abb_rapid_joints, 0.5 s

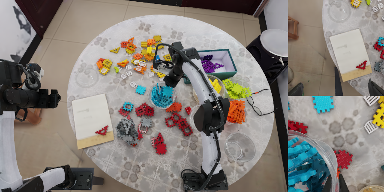R joints 17 133 132 -83 -10 -39, 442 -147 138, 5 20 -98, 83 -55 -7, 8. L joints 11 77 98 -85 7 10, 272 346 314, 45 -2 -89, -1 -100 2, 92. Camera -17 -10 927, 44 -2 -90, 1 -100 2
T_ROB_R: MoveAbsJ [17.0,133.1,131.5,-82.8,-9.6,-38.9], vmax, fine, tool0;
T_ROB_R: g_MoveTo 8.0;
T_ROB_L: MoveAbsJ [11.5,77.2,97.7,-84.9,6.9,10.4], vmax, fine, tool0;
T_ROB_L: g_MoveTo 91.8;

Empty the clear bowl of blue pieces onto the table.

T_ROB_R: MoveAbsJ [15.6,130.6,127.7,-82.3,-14.7,-37.7], vmax, fine, tool0;
T_ROB_R: g_MoveTo 0.0;
